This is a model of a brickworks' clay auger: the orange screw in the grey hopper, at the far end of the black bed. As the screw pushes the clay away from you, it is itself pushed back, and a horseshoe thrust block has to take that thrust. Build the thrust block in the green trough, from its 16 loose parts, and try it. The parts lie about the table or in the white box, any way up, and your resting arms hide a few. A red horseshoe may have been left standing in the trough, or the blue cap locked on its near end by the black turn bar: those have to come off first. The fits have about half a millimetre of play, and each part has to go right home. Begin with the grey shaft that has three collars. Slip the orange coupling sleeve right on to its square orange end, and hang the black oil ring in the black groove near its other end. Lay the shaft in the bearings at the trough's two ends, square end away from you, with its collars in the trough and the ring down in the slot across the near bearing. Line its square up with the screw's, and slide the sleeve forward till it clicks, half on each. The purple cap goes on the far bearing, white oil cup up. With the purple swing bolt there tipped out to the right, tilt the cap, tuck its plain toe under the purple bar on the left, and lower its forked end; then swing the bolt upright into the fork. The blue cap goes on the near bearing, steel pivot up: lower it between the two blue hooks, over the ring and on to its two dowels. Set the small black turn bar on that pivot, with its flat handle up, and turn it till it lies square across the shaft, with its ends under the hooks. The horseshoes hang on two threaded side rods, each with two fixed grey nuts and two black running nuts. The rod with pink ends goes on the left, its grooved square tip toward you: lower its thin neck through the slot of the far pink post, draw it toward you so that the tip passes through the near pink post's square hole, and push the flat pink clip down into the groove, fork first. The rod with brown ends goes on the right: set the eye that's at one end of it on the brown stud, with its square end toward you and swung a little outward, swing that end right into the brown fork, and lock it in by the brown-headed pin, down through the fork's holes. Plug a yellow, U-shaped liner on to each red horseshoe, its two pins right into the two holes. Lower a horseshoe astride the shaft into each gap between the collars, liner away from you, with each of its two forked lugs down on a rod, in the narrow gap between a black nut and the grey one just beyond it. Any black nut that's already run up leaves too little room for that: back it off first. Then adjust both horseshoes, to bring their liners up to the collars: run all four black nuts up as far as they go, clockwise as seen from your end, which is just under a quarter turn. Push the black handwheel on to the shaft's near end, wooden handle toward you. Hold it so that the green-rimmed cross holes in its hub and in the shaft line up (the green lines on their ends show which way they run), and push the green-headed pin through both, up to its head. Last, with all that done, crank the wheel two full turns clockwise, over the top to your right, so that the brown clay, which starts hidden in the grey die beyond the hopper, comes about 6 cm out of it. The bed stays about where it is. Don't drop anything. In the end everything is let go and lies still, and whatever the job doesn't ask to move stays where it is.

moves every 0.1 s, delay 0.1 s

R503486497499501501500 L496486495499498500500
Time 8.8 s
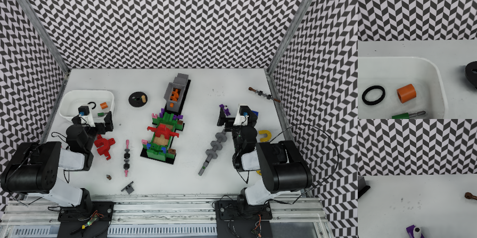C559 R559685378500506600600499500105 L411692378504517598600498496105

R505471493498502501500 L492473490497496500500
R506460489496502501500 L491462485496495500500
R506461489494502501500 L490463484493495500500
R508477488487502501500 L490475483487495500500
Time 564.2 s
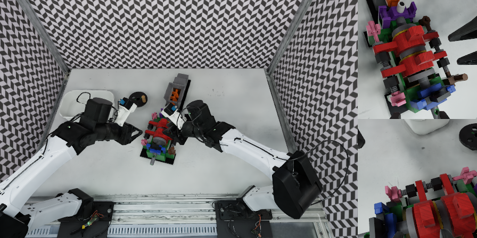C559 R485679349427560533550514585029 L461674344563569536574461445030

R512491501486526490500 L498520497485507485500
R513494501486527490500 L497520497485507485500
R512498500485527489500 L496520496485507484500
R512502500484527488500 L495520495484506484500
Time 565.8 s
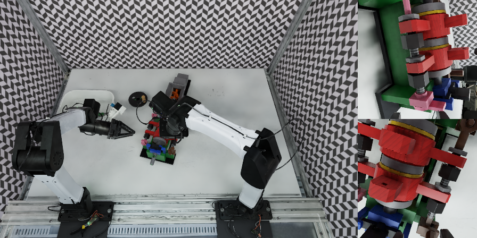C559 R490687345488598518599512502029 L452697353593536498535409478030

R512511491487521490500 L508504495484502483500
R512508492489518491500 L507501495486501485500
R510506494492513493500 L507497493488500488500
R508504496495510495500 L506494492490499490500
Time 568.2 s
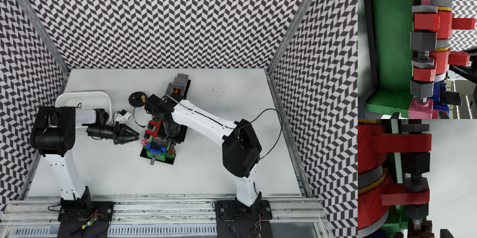C559 R494695342504600502597497475029 L456701352598517492517401499030

L500497503503500500500
L500497503503500500500
L500497502
L500497502
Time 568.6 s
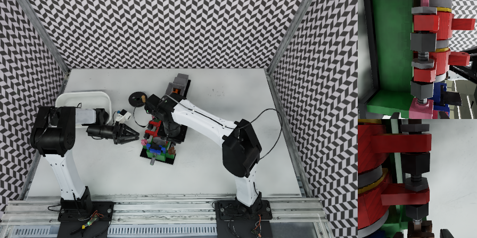C559 R494695342504600502597497475029 L456701352598517492517401497030

L500497502
L500498501
hold
hold
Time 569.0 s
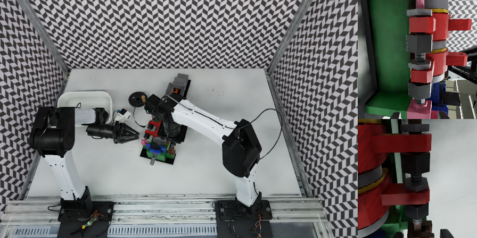C559 R494695342504600502597497475029 L456700352598517492517402496030

hold
R499506501 L500499498501501503500
R498512502501499501500 L500498496503501505500
R498516502 L501499496503501507500
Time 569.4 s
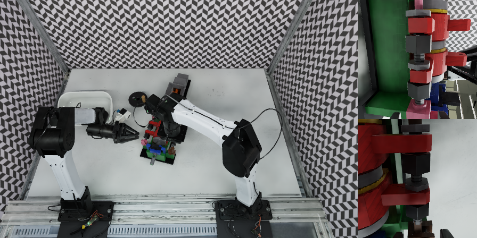C559 R494696342504600502597497475029 L456699353598518493517402493030

R498517502 L501502495502501508500
R497514504 L503508495499501508500
R497513504 L504512496498501508500
R498512503 L507511497498500505500
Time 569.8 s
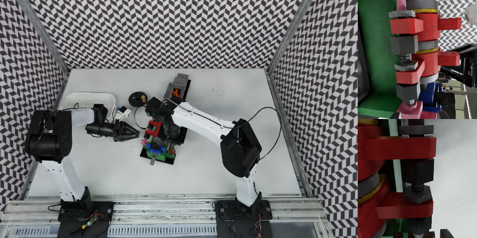C559 R494699343503600503597498474029 L458698352597521492521403491030

R498511502 L509509498499500503500
R498511501 L510508498499499501500
R499511500 L511506500499499499500
R500512500 L511506501499499498500
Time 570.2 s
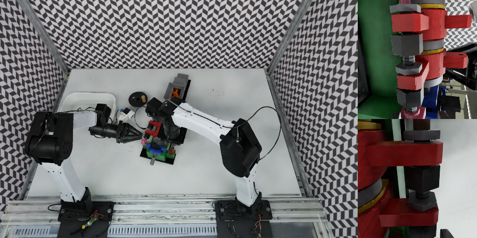C559 R493701343502600503597499474029 L461700350597522491521403493030

R500512500 L511504503500499497500
R499510500 L508502503500499497500
R500509500 L506502503500499497500
R500507499 L506503503500499497500
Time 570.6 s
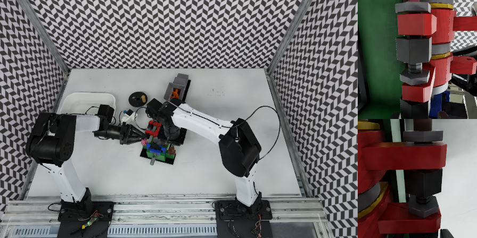C559 R493702344502600504597499474029 L463701351598520491520402495030

R501506499 L508504502500500497500
R501506499 L507504501499500497500
R501506499 L504504502
R501505499 L502504501
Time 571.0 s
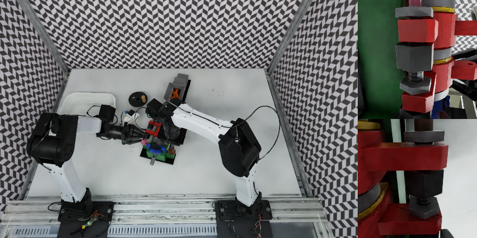C559 R493702343503600503597498475029 L465701351598519492519402496031

R500504499 L501504500
R500502500 L501504500
L501504499
L501503499
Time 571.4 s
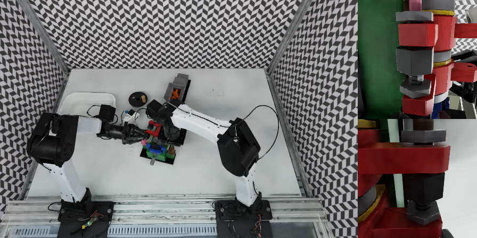C559 R493703343503600503597498475029 L465701352598519492518402495031

L501503499
L501503499
L500503499
L500503499
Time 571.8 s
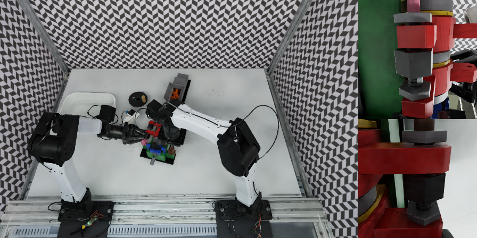C559 R493703343503600503597498475029 L466701352598517491516401495031

L499503499
L499503499
L499502499
L499502500
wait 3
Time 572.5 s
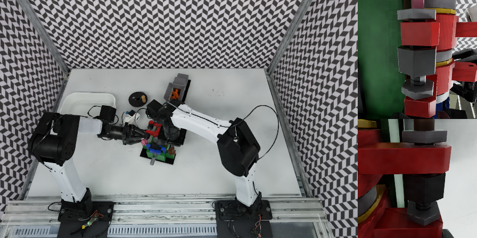C559 R493703343503600503597498475029 L466702351598517491516401497031

hold
hold
L499501502
L499501503
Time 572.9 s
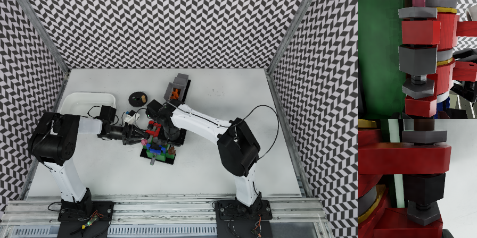C559 R493703343503600503597498475029 L466702351598517491516401496031

L500501503
L500500504
L500498504
L500498504
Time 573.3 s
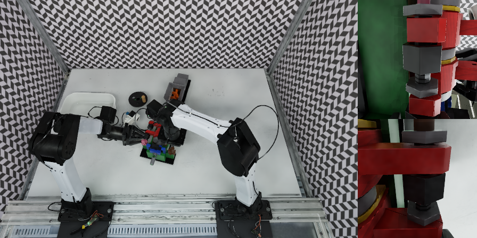C559 R493703343503600503597498475029 L466703351598517491517401497031

L501498504
L501498505
L500498504
L500499503
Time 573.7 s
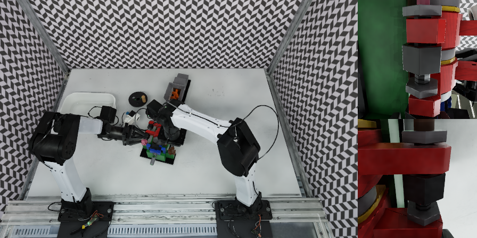C559 R493703343503600503597498475029 L466702351598517491517401496031

hold
hold
hold
R500500500500500499471 L500500500500500500469
R500500500500500499471 L500499500500500500469
